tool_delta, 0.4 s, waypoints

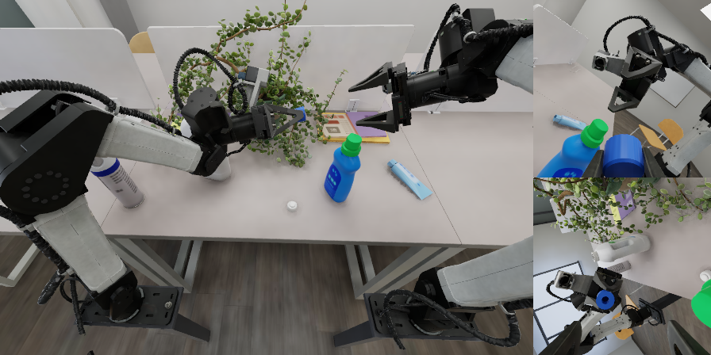R 189 259 412, -83 47 31, 39 87 -29, 71. L 60 275 402, 98 -18 9, -4 -62 -79, 30. Camera 548, -1 77 64, 100 1 0

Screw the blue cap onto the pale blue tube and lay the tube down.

R572575464466522439501 L501513492496499503493
